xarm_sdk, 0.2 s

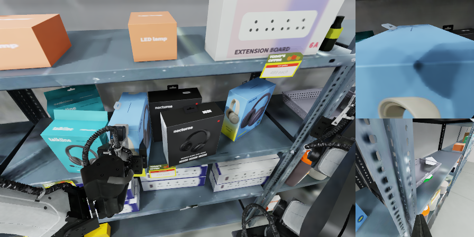R 216 -578 202, 63 -75 -19, -77 -64 -1, 0. L 272 52 170, 99 -14 -9, -14 -99 -7, 77. Camera -81 -36 547, 75 -13 -65, -17 -99 0
right.set_servo_cartesian([215.5, -578.5, 202.4, -178.4, -79.1, -51.6])
right.set_gripper_position(0)
left.set_servo_cartesian([272.0, 51.9, 170.4, -144.9, -83.4, -43.1])
left.set_gripper_position(692)

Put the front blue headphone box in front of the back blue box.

right.set_servo_cartesian([215.5, -578.5, 202.3, -178.4, -79.1, -51.6])
left.set_servo_cartesian([272.0, 53.0, 186.3, -162.2, -86.1, -25.4])
left.set_gripper_position(577)
